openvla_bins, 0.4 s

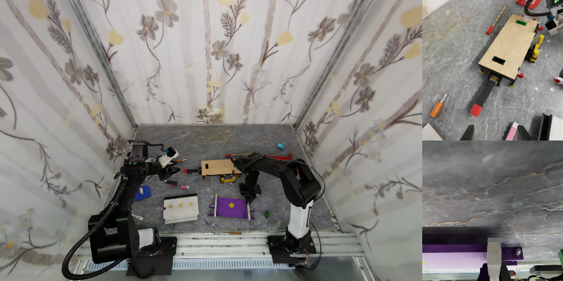R 185 309 860, -5 94 34, 100 7 -4, 10. L -167 126 824, 69 5 72, 52 66 -55, 37. Camera 893, 1 -64 -77

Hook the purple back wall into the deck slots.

128 117 114 129 128 128 0 128 128 128 128 128 128 103
